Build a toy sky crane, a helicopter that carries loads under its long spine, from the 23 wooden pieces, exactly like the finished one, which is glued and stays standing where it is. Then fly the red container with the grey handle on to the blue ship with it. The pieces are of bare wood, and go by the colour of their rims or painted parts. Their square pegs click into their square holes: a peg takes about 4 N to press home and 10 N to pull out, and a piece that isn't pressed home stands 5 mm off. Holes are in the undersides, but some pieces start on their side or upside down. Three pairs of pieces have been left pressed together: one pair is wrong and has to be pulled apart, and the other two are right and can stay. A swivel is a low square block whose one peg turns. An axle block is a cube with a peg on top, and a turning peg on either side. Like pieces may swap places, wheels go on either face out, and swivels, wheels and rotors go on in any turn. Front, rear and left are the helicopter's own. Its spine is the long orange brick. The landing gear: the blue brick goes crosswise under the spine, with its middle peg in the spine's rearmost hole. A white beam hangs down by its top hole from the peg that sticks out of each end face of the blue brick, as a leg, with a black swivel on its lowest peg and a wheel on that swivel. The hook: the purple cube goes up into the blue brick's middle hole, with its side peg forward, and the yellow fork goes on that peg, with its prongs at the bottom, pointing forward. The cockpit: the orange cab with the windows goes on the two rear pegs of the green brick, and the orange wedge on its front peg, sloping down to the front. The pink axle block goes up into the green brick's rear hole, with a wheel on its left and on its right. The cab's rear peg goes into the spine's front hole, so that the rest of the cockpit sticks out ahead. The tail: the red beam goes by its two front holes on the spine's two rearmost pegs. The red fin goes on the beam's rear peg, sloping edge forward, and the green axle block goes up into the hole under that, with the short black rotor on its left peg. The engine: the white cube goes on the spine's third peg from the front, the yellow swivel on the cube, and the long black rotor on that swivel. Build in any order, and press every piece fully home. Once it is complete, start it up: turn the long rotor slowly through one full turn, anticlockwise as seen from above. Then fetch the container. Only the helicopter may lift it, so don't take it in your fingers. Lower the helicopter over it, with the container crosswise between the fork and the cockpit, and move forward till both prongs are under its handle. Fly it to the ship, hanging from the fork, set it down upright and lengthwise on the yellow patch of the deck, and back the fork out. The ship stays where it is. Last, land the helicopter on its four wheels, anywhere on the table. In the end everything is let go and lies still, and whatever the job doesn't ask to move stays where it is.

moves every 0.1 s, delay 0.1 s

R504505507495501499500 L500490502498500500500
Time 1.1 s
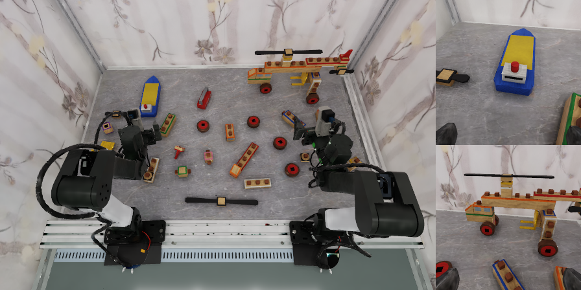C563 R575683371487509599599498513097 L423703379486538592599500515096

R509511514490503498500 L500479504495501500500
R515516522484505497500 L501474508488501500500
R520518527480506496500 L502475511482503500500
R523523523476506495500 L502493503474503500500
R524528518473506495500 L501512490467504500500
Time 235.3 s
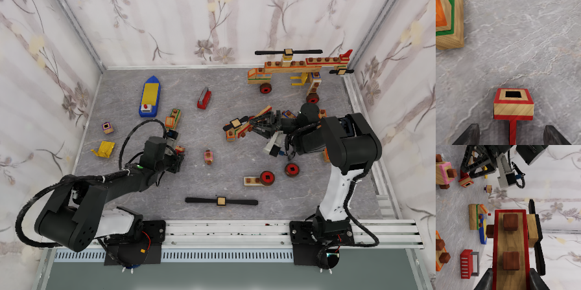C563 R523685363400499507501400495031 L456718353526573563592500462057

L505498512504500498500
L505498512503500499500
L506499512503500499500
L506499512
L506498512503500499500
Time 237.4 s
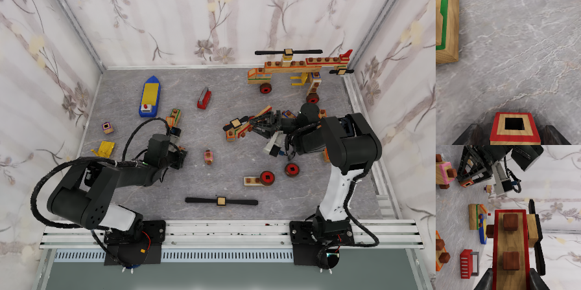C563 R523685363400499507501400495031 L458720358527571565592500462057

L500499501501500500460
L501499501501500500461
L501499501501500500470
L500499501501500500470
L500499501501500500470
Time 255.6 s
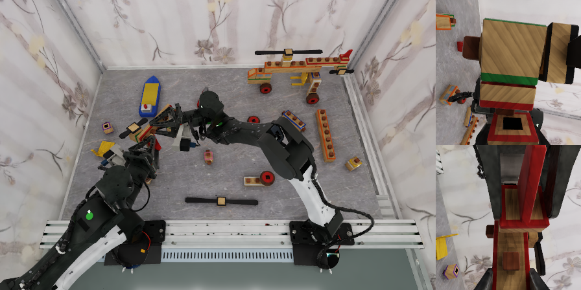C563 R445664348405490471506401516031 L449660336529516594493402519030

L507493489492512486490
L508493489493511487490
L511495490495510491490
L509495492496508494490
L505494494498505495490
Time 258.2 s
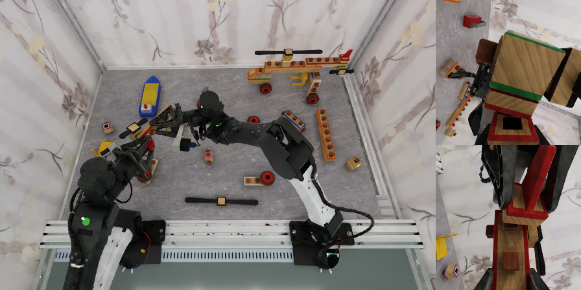C563 R445663348405490471506401516031 L447659335543520588479407531030

L502505504
L502506504
L501505503
L501503501
hold
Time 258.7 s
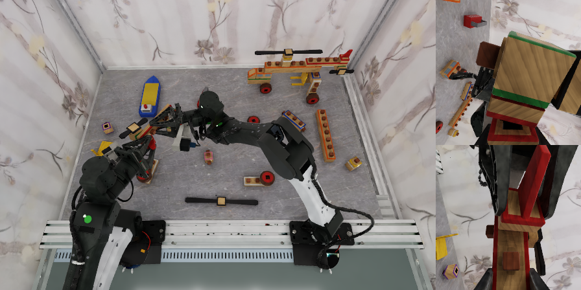C563 R445663348405490471506401516031 L447660336544520588481407531030

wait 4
L499500500
L499501501
L499502501
L500503502
L500502502
L500502503
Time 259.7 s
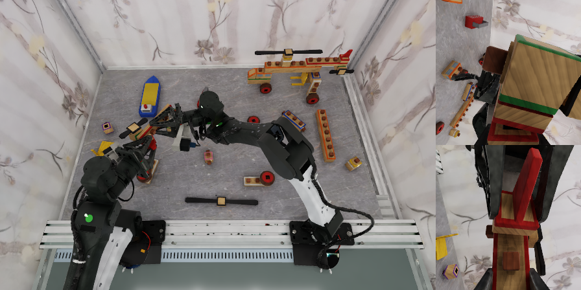C563 R445663348405490471506401516031 L447661337544520587481407531030

L500503503
L500504504
L499504503
L498504503
L498504502
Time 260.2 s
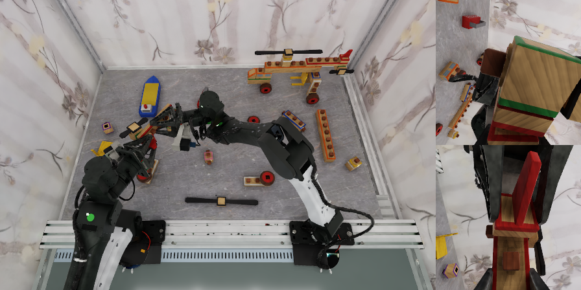C563 R445663348405490471506401516031 L447661338544518588481406529030

L499504502
L500504501
L500504501
L500504501
L499504502
L500504501
L500504501
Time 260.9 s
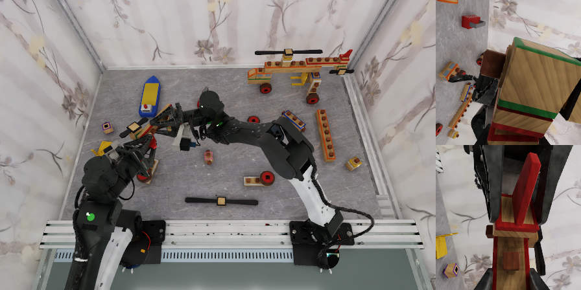C563 R445663349405490471506401516031 L447661338545518588481406529030

L499504500
L499503500
L500503500
L500503500
L500503500
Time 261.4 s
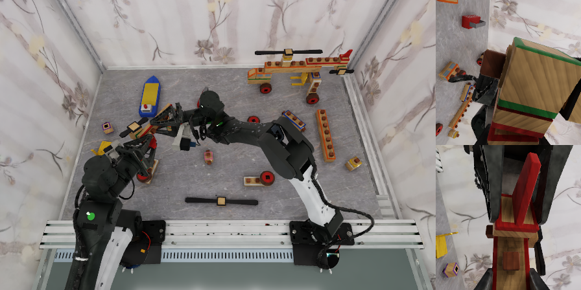C563 R445664349405490472506401516031 L447661338545518588481406529030

L499503500
L499503500500498503490
R500500498 L498503501501496505490
L496503501503492509490
R500500498 L495502501504490511490
R499499497 L494502501506487514490
R499499497 L491502502507485515490
R499499497 L488501503508483516490
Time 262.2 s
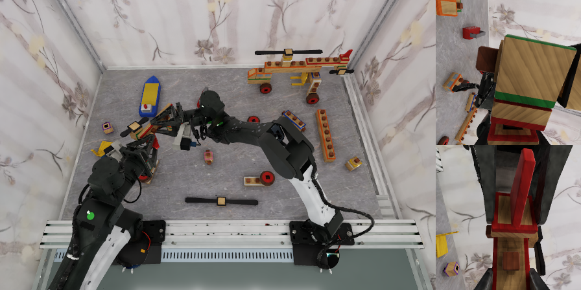C563 R445664349405490471506401516031 L450663338537521590493404525030

L482495505510480516490
R502498496501498500490 L476490507510480511490
R504498493501496500490 L473489508508482506490
R505497491502495500490 L475487507507485502490
R506497490502494500490 L477487506506487501490
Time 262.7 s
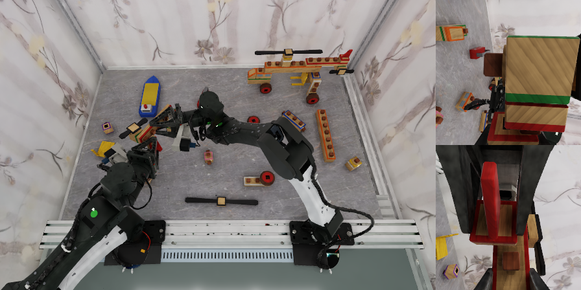C563 R445664348405490471506401516031 L448665338525521595505402521030

R506497489502494500490 L478487505505486496490
R506497489502493500490 L478486505503486492490
R507497489502493500490 L479487504504491495490
R507497489502493500490 L479487503506495498490
R507497488503492500490 L480487503508494503490
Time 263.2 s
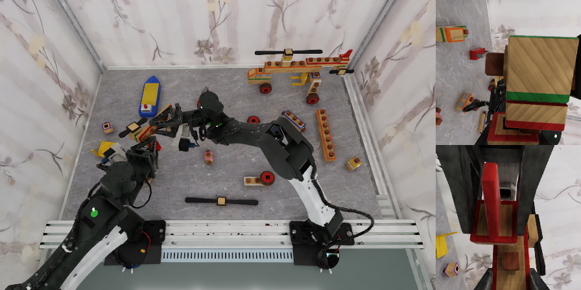C563 R444664349404490473506402516031 L447665339525521594503402521030

R508496486503491500490 L481488502510490508490
R509497487503491500490 L481488504509483507490
R509497487503491500490 L480487505507477503490
R508496487503492501490 L478485506504477496490
R505494488503493501490 L476482506502479489490
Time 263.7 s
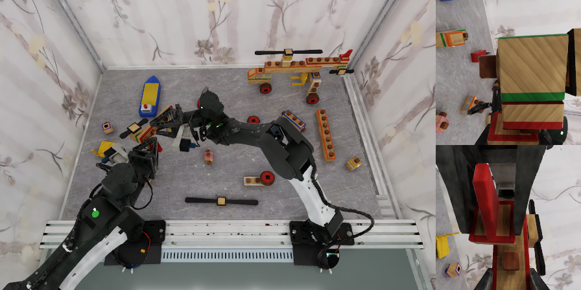C563 R445665348405490471505402517031 L448667339523521595511402519030

R503492490503495502490 L474479504503487487490
R502491489503495502490 L474478502504493488490
R502491489503494502490 L474479501507495496490
R503492488503493501490 L476481501510494503490
R504492488503493501490 L476481502510487504490
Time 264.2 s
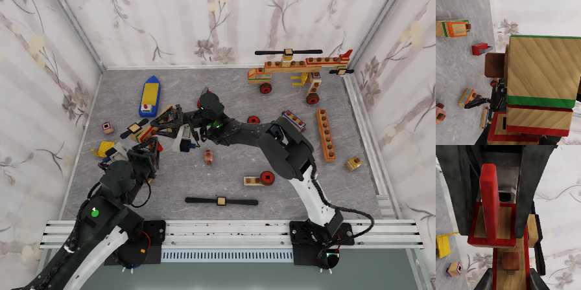C563 R445665348404490472506402516031 L448667339530523593505403522030

R505493489503493501490 L476482505508481501490
R503494494502495501490 L480482505507482499490
R501494498501498501490 L482482505507485497490
R498494501500500501490 L483481504507487496490
R497495504500502501490 L485481503506489495490
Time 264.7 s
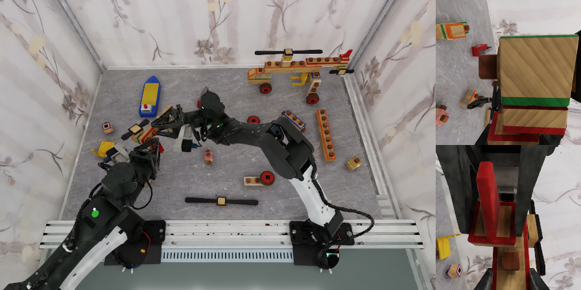C563 R446665348405490470505401516031 L449667338528522593508403521030

R497495504 L485481503506489495490
R495495507499504500490 L488481503506491495490
R494496510499505500490 L491481502506493495490
R494496511499506500490 L492481502506494495490
R494496511499506500490 L491481502506494495490
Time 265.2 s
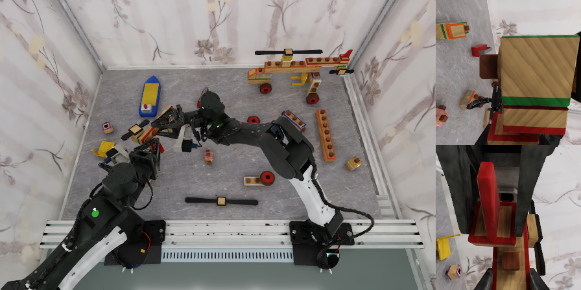C563 R446665348405490470505401516031 L450667338527522594508402521030

R494496511499506500490 L491481502506493495490
R494496511499506500490 L491481502506494495490
R494496511499506500490 L491481502506494495490
R494496510499506501490 L491481502506494495490
R495498509499506501490 L494483501505496496490
R496500508499505500490 L495485500504497497490
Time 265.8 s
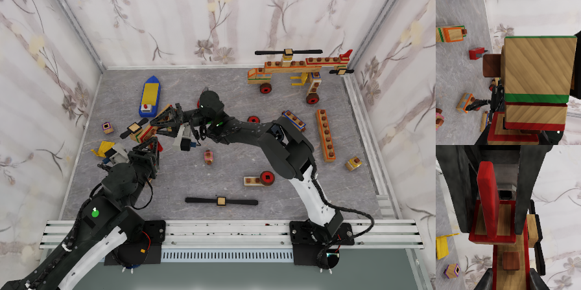C563 R445664348405490471505401516031 L448665339524520595506402519030

R498502506499503500490 L497488500504498497490
R499502504 L500491499503500498490
R499503503 L501496499
R500503502
R500503501 L502500500
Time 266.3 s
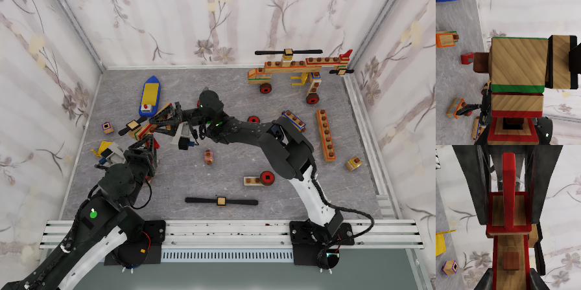C563 R444663350404490474506401516031 L446662339521515597502401515030

R500504501 L503501500
R500504501 L503501500
R500503501 L503502500
R500503501 L503502500
R500503501 L503502499
R500503501 L503502499
R500503501 L502502500
R500503501 L501502500
hold
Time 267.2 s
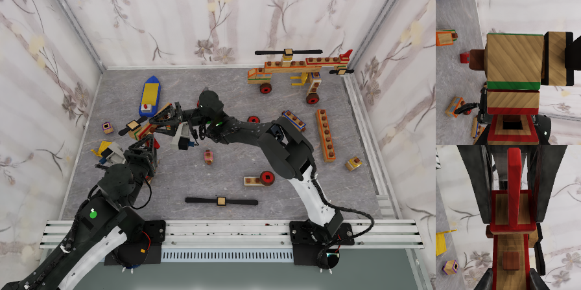C563 R444664350404490474506401516031 L447662339522515596502401515030

hold
hold
hold
L504500498
R500501500 L508499495500500500490
L506499496
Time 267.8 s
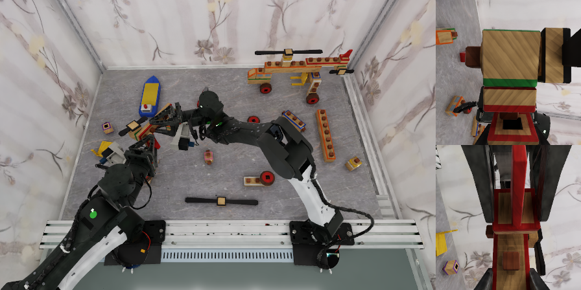C563 R444664350404490474506401516031 L448662338523515596503401515030

L501498497498499496490
L495496499497499493490
L496495497494503489490
L498496494492507487490
L502499493492508489490
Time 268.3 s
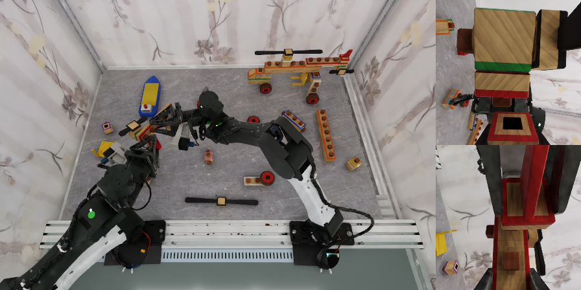C563 R444664350404490474506401516031 L448659337527515595496402517030

L506500490492511488490
L508502489491513487490
L507501489491512487490
L508499490492512488490
L512500490494511491490
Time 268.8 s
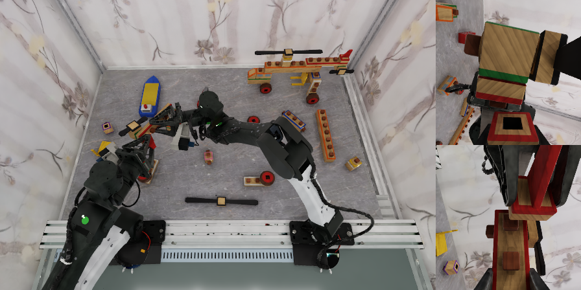C563 R444664350404490474506401516031 L447658336534518592486404524030

L511501492495509494490
L508502494496506496490
L505501496498503497490
L502501497498501497490
L501501498498500498490
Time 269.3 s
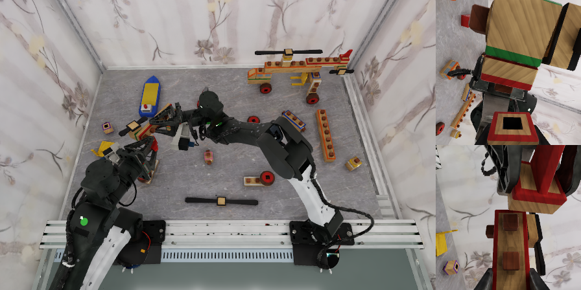C563 R444664350404490474506401516031 L449658335543519588483406529030

hold
hold
hold
hold
L498501503500502499490
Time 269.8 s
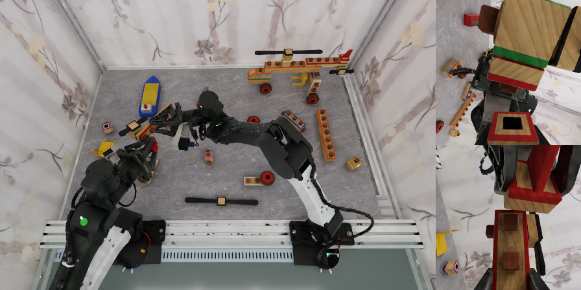C563 R444664350404490474506401516031 L449659334543520588482406530030

L497502506500503499490
L496503508500505499490
L501504506500506501490
L504505506501507501490
L504505506502506502490
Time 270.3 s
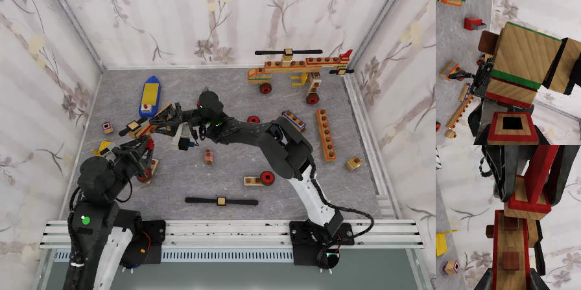C563 R444664350404490474506401516031 L446659336543521588479408532030

L501505507502505502490
L498508509501503502490
L500509507500503502490
L502509505500503502490
L502508504501503502490
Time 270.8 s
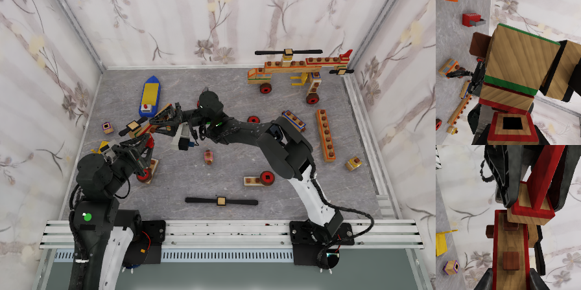C563 R444664350404490474506401516031 L446659337546520587480407532030

L501508504
L500508505
L500508504
L499507504
L499504503
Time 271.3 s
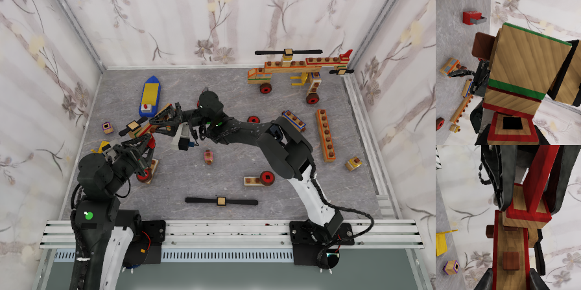C563 R444664350404490474506401516031 L447660338548520586482407532030

L500501501
hold
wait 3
L499502501
L498504502
L498505502
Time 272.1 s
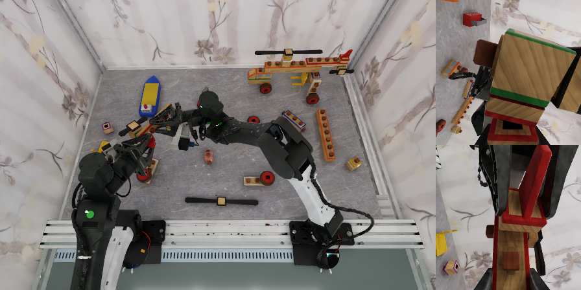C563 R444664350404490474506401516031 L447661338547520586482407531030

L499504502
L500503503
L501503503
L501504503
L501505503
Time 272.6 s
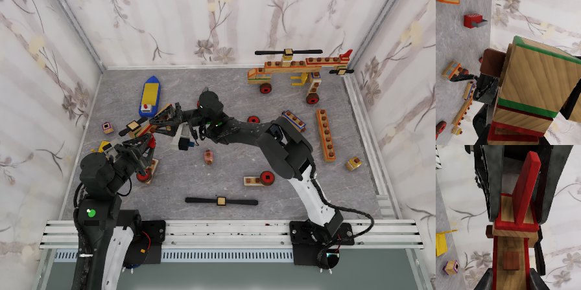C563 R444664350404490474506402516031 L446662339547519586482406531030

L499504503
L498504503
L498504502
R499499498 L499504501
R499499498 L499504501
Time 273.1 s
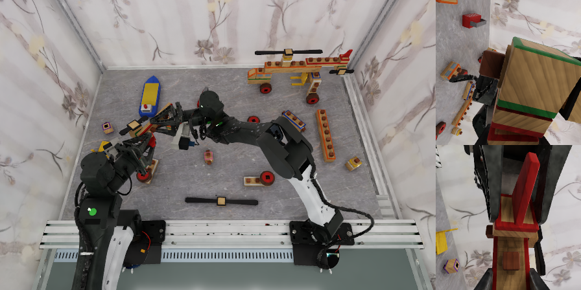C563 R444664351404490474506402516031 L447662340548519586483406530030

R499499498 L499504501
R499499498 L499504501
R499499498 L499504501
R499499498 L499504501
R500499498 L499504500
R500499497 L499504500
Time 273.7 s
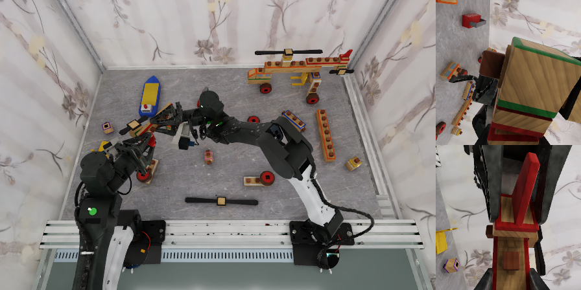C563 R444664351404490475506402516031 L446662340548519586483406530030

R500499497 L500504500
R500499497 L500503500
R500499497 L500503500
R500499498 L500503500
R500499498 L500503500
R500499498 L500503500
L500503500
L499503500
R500499498 L499503500
R500498499 L499502500
R500498498 L500502500
R500498499
R500498499
R499497498
R499497498
R500497499 L499501500500497503490
R500498499 L499501500501496505490
R500498498 L496501501503492508490
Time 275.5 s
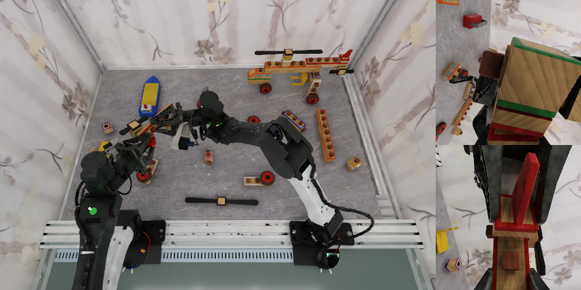C563 R444665351404490475506402517031 L446663340547519586483406530030

R500497498 L496501501505490511490
R500497497 L495500500507488513490
R499497498 L493500501508486515490
R499497498 L492499502508486516490
R499497499 L490499503509485516490
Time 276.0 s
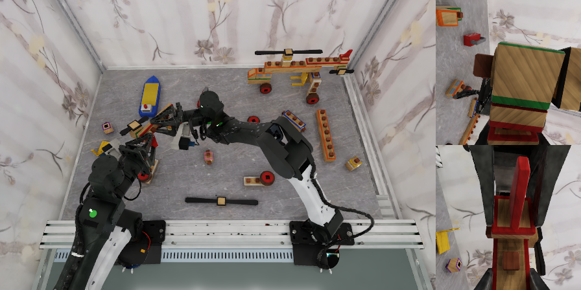C563 R445665351404490474505402517031 L446663341533520592495403523030

R501496494502498501490 L484498504507485512490
R503495489502495501490 L479498506505486508490
R504495487503494501490 L479498505504488504490
R505495486503493501490 L481498504503490502490
R505495486503492501490 L482497504501490498490
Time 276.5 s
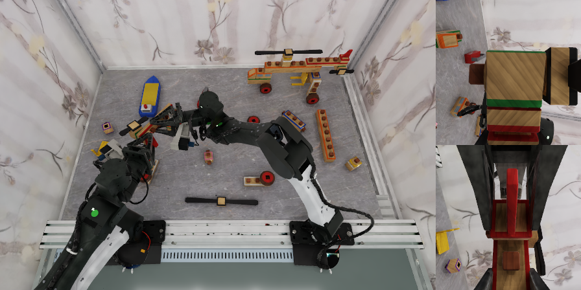C563 R444665351404490475506402517031 L445664341524518595503402518030

R505495485503492501490 L483497503499489495490
R506495486503492501490 L486497502500495497490
R506495486503492501490 L486497501502500500490
R506495486503492501490 L487498501504498505490
R506495485503492501490 L488499501506494509490
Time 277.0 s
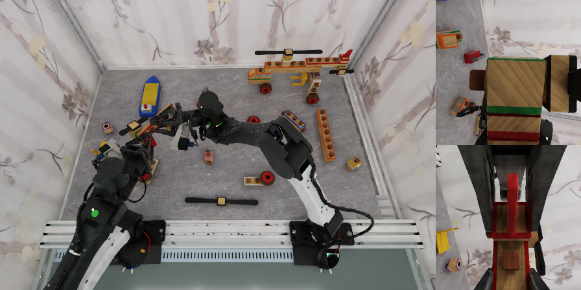C563 R444665351404490476506402517031 L444664342526518595503402518030

R508495485503491501490 L489499502505486507490
R508495485503491501490 L487498503503480505490
R506495486502491500490 L484497504500481499490
R503496488501493499490 L481496505497484493490
R501496488500495499490 L480496504497492492490
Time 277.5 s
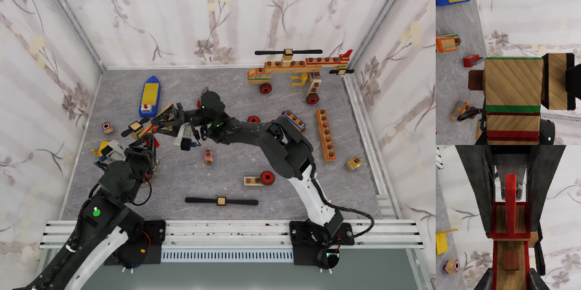C563 R445665350404489473507401515031 L446664341521517596505401516030

R501495488501495500490 L481496502498498494490
R501494487502495501490 L482496501501499499490
R501492486503494502490 L483496500505498505490
R504492486504492502490 L486495500504493505490
R504493487504492502490 L486496502503487503490
